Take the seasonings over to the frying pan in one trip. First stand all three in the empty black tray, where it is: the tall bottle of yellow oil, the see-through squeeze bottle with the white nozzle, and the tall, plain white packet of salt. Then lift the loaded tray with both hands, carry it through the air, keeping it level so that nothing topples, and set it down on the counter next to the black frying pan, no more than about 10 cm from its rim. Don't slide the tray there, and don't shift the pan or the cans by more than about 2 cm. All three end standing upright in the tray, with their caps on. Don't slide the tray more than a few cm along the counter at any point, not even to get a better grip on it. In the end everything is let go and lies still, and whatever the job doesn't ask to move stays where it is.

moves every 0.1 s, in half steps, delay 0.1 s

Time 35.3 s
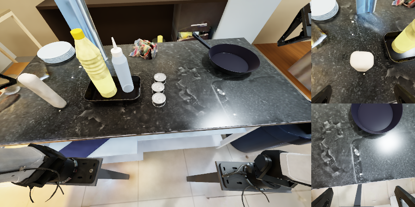C556 R592539323500588547600501498094 L383559312511572569599499486094

hold
hold
L498514514
L499530526
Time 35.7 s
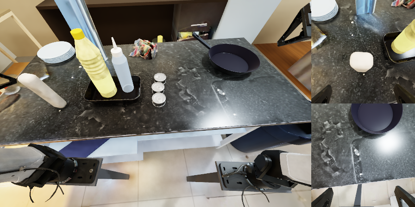C556 R592539323500588547600501498094 L383558312511571569599499486094

L502546538
L503556545
L494540534
L489536531498494504500
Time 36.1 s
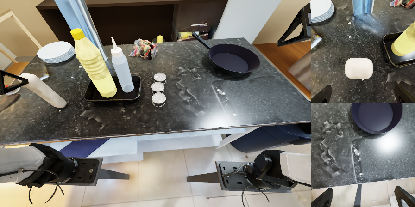C556 R592539323500588547600501498094 L386565318514570570598498483094

L487534529495494506500
L491542527494496503500
L492538521494494501500
L490534517496494502500
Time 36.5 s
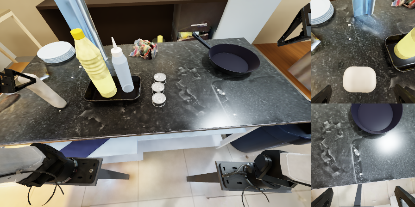C556 R592539323500588547600501498094 L385567322513570570599499483094

L490530515496494502500
L492530515494494501500
L492532515494494501500
L495532513494494501500
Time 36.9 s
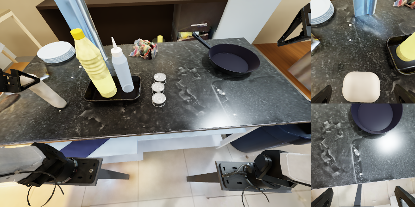C556 R592539323500588547600501498094 L385569324512570571599499484094

L495532513494494501500
L493528509494496501500
L491524505494496503500
L492520501494496503500
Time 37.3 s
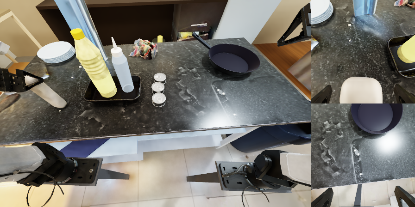C556 R592539323500588547600501498094 L385571326512570570599499484094

L494520499494496501500
L496520500494496501500
L496518500494496501500
L496516500494496501500
